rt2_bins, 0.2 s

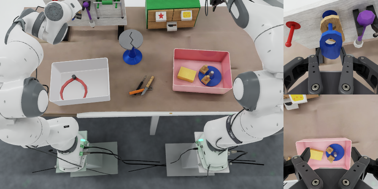R 547 -395 356, 6 -2 -100, -11 -99 2, 87. L 639 381 249, 67 14 -73, -8 -96 -25, 43. Camera -192 -12 1110, 38 1 -92, 0 -100 -1

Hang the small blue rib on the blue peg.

0 128 128 128 128 128 128 0 132 128 127 128 128 128 247
